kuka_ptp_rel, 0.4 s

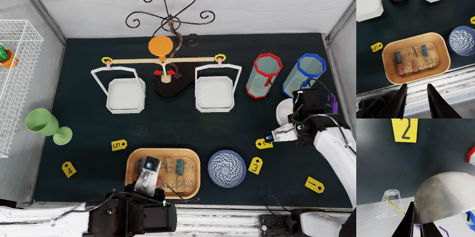R joints 3 80 53 -44 19 -103, 297 -347 99, 31 -32 -90, 94 26 23, 6. L joints -86 63 56 -72 -29 -68, 93 120 168, 48 -13 -87, -27 -96 0, 36. Camera 9 0 876, 39 7 -92, 2 -100 -7

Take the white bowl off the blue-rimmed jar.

R: PTP_REL {A1 -0.30, A2 1.16, A3 0.00, A4 0.62, A5 -0.12, A6 -0.42}
R: GRIP(0.0)
L: GRIP(36.2)
